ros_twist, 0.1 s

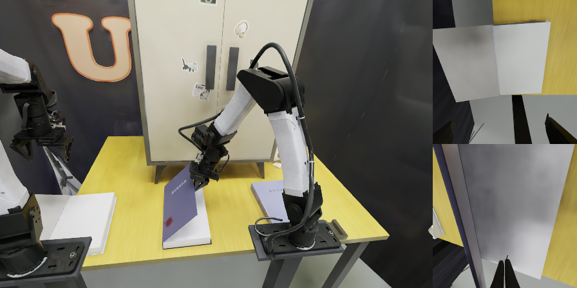R 274 -60 130, -3 38 -92, 1 -92 -38, 0. L 283 379 271, -2 3 -100, 0 -100 -3, 91. Camera -320 -17 683, 84 -15 -52, -14 -99 7

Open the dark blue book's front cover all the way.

right_twist: {linear: {x: -0.003, y: 0.103, z: 0.057}, angular: {x: -0.11, y: 0.00, z: -0.02}}
right_gripper: {position: 0.000}
left_twist: {linear: {x: 0.000, y: 0.000, z: 0.000}, angular: {x: 0.00, y: 0.00, z: 0.00}}
left_gripper: {position: 0.092}
